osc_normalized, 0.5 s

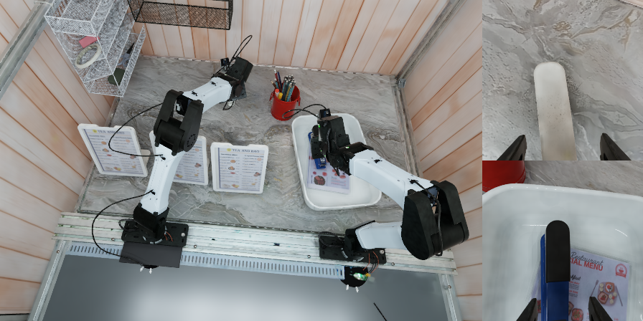R 328 -209 101, 67 -5 -74, 14 -97 18, 42. L 548 126 54, 61 14 -78, 30 -95 6, 58. Camera -188 38 921, 46 2 -89, 8 -100 2

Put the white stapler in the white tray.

[0.000, 0.000, 0.000, 0.000, 0.000, 0.000, 0.12, 0.042, 0.015, -0.101, 0.002, 0.009, -0.007, -0.26]
